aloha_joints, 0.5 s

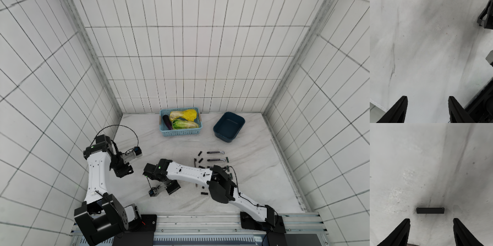R joints 77 146 132 -80 6 -50, 173 136 27, 8 -11 -99, 86 52 1, 57. L joints 24 72 62 -74 18 78, 216 345 162, 20 -24 -95, -81 -58 -3, 50. Camera -118 61 892, 65 0 -76, 0 -100 -1
[0.420, 1.260, 1.086, -1.300, 0.308, 1.360, 0.54, 1.339, 2.554, 2.297, -1.397, 0.113, -0.871, 0.62]

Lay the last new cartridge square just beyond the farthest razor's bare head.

[0.420, 1.260, 1.086, -1.300, 0.308, 1.360, 0.54, 1.339, 2.563, 2.260, -1.357, 0.110, -0.872, 0.62]
